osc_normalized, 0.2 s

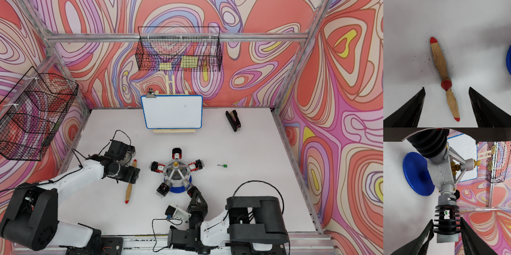R 174 -73 82, 98 2 -18, 18 -24 95, 46. L 279 222 58, 30 -8 -95, -26 -97 0, 75. Camera -124 -58 881, 64 0 -77, -1 -100 0

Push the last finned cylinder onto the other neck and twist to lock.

[0.005, 0.009, 0.000, 0.006, -0.004, 0.010, 1.00, 0.000, 0.000, 0.000, 0.000, 0.000, 0.000, -0.73]
